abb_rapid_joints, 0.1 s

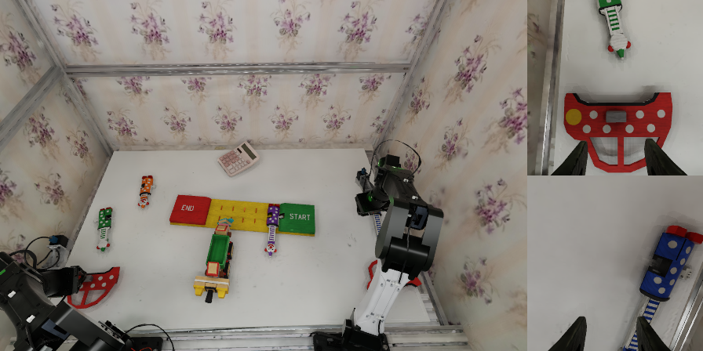R joints -19 115 87 -51 -4 -31, 403 -428 62, 21 0 -98, 21 -98 4, 47. L joints 59 62 41 -51 23 52, 169 455 100, 50 3 -87, 4 -100 -1, 52. Camera -126 -59 878, 65 -2 -76, -2 -100 1
T_ROB_R: MoveAbsJ [-18.8,114.6,86.8,-51.4,-3.7,-30.7], vmax, fine, tool0;
T_ROB_R: g_MoveTo 46.7;
T_ROB_L: MoveAbsJ [58.6,62.1,41.4,-51.2,23.4,51.6], vmax, fine, tool0;
T_ROB_L: g_MoveTo 51.6;

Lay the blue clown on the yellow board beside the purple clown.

T_ROB_R: MoveAbsJ [-19.2,113.8,86.4,-50.9,-4.4,-29.9], vmax, fine, tool0;
T_ROB_R: g_MoveTo 46.1;
T_ROB_L: g_MoveTo 52.2;
